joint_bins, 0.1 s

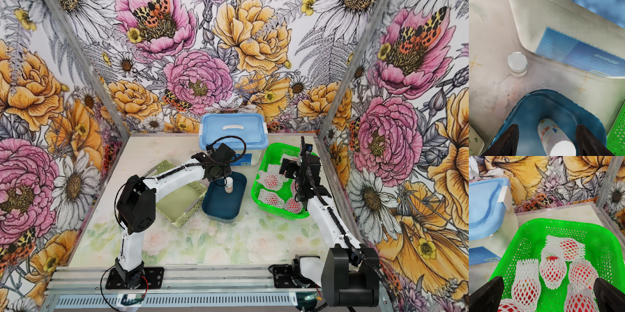R joints -1 68 44 -3 2 10, 385 -313 205, 89 -4 -45, -11 -99 -13, 92. L joints -44 117 98 -43 -19 -58, 402 2 118, 55 -7 -83, 27 -93 25, 59. Camera -142 -55 879, 64 -1 -77, -1 -100 1

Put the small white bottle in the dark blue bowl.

128 128 128 128 128 128 255 129 128 123 134 123 117 166
